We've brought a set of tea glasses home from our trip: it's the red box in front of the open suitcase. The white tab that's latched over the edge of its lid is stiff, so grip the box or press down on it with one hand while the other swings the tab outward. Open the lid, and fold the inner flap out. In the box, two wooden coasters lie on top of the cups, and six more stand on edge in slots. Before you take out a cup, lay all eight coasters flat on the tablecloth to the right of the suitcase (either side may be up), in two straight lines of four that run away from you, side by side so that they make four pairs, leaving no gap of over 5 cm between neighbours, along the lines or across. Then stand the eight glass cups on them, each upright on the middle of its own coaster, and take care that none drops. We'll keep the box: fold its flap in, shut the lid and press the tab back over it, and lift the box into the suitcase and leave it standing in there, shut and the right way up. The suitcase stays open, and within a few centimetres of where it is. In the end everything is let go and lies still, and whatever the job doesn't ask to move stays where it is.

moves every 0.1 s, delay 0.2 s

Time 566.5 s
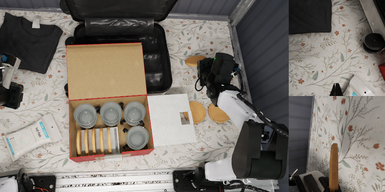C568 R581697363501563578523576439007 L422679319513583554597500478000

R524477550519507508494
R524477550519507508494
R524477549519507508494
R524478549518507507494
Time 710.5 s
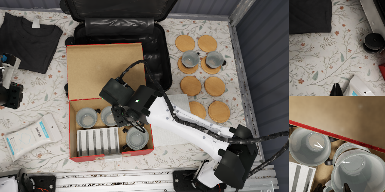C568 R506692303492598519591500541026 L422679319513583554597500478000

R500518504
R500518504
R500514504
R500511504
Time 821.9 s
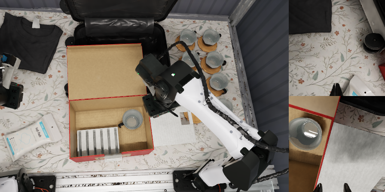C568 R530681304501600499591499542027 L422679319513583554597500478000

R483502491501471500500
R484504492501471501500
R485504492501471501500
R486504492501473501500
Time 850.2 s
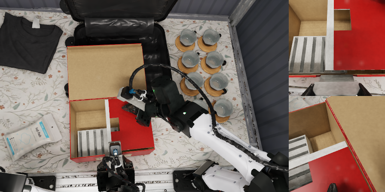C568 R504685309423561517526506596000 L498687267490571570599502512054

R516472538509491509500
R516472538510491509500
R517473537510491509500
R517476536509490509500
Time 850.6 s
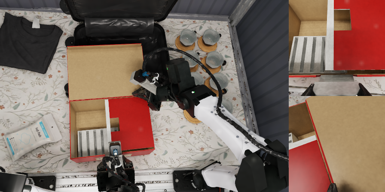C568 R512683321421559515524508597000 L498687267490571570599502512054

R518478537509490509500
R518481537509490509500
R518483537509490509500
R516487536509490509500
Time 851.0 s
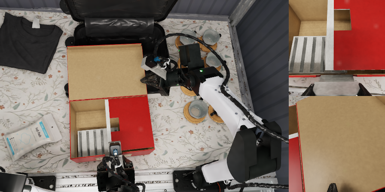C568 R518682333417555511518508598000 L498687267490571570599502512054

R515491536508489510500
R511496533508489510500
R508499528507490510500
R505498521506491509500
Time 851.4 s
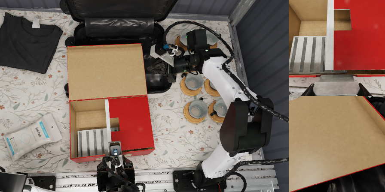C568 R524683345414550505510507599000 L498687267490571570599502512054

R503492513506494508500
R502490513506495508500
R502491512506496507500
R502493516506497507500
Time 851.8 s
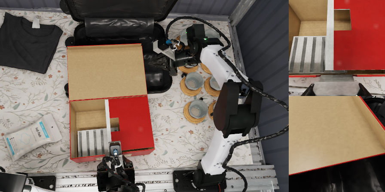C568 R525687351411546499502506600000 L498687267490571570599502512054

R503495514505497506500
R504494513504498506500
R504492513505498506500
R504493512504498506500
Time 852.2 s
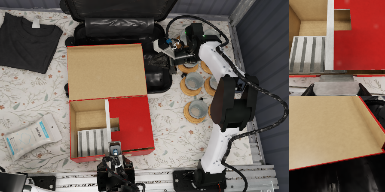C568 R525689354410544496498505600000 L498687267490571570599502512054

R503493512504499506500
R503492510504499505500
R503490507503500504500
R503488507504501504500
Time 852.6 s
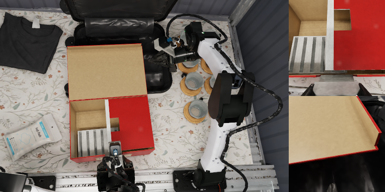C568 R525690356409542494495504600000 L498687267490571570599502512054

R503488507504501504500
R503489507504501504500
R503489507504501504500
R503490507503501504500
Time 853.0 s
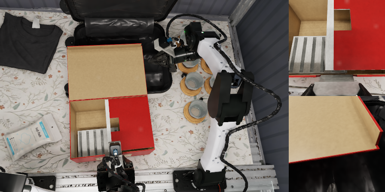C568 R525690356409542493494504600000 L498687267490571570599502512054

R501491506503501503500
R500495503
R499498501
hold
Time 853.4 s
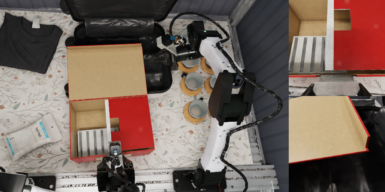C568 R526688357408539495495502600000 L498687267490571570599502512054

hold
hold
hold
hold
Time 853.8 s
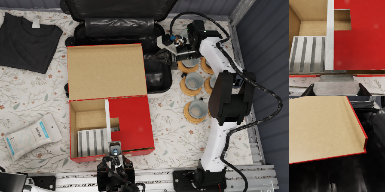C568 R526688358408538495495500600000 L498687267490571570599502512054

hold
R490502498499500502500
R481504497499500505500
R474502498500501508500
R467495498502500509500
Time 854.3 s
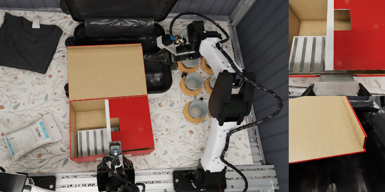C568 R525689358407537496496502600000 L498687267490571570599502512054

R474473500505507504500
R484455502506513497500
R493442501507515494500
R497440503507515493500
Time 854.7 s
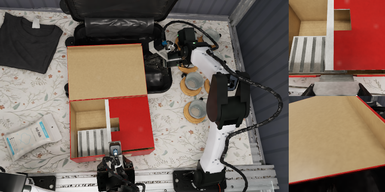C568 R518692354406533496499508600000 L498687267490571570599502512054

R498449497505511495500
R498459489502507496500
R499464482501504497500
R499464475500502497500
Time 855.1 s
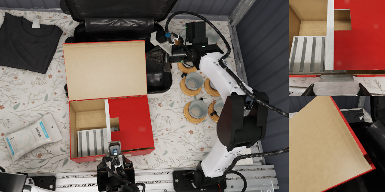C568 R518673352407536510511502599000 L498687267490571570599502512054

R499466468
R500468464
R500473460
R500478458
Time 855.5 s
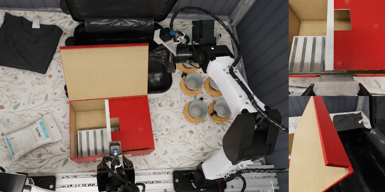C568 R519662345408537512514502599000 L498687267490571570599502512054

R501484456
R501487456
R502493456501500497500
R502497456500500495500
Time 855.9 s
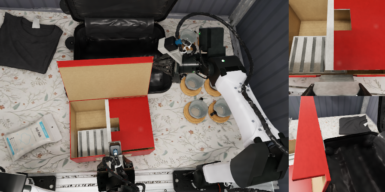C568 R521655332408537512514502599000 L498687267490571570599502512054

R503504456500500492500
R504508458499501490500
R505516459499501490500
R505521460499501490500
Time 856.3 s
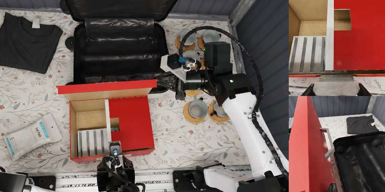C568 R522652317409539511513502599000 L498687267490571570599502512054

R506527463500501492500
R506530467501502494500
R505534471501502495500
R504534476502502496500
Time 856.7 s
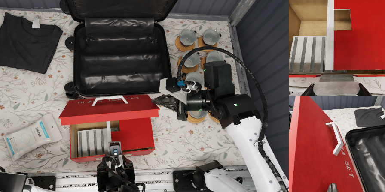C568 R523657302411545509512503599000 L498687267490571570599502512054

R503535482503502497500
R503536487504502498500
R501535492505502498500
R500531496505502498500
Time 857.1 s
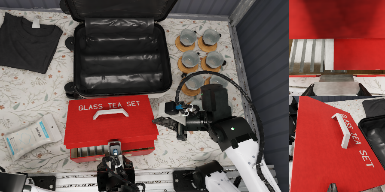C568 R525669291412547508511505599000 L498687267490571570599502512054

R499519502506502498500
R499515506506503499500
R499514507506503499500
R499517506505503498500
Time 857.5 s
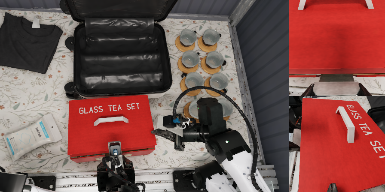C568 R526678286412547508511505599000 L498687267490571570599502512054

R499511507505502498500
R499508508506502498500
R499508508506502498500
R499510507505502498500
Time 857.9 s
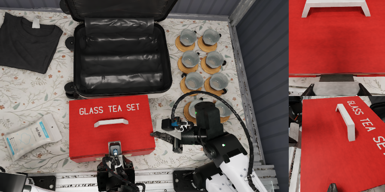C568 R526683285412547508512504599000 L498687267490571570599502512054

R499510507505502498500
R499509507505502498500
R499509507505502499500
R500508507504502498500
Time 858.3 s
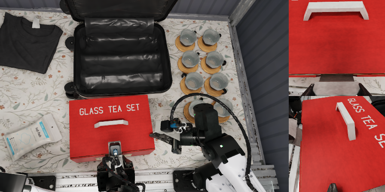C568 R525686284412547509512504599000 L498687267490571570599502512054

R501508506503502497500
R501508506502503497500
R501508506502503496500
R502508506502503496500
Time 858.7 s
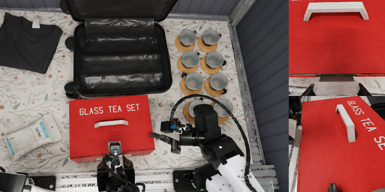C568 R525686285411545509511501599000 L498687267490571570599502512054

R502508505501503496500
R502508505501502496500
R502508504501502497500
R502508504500502497500
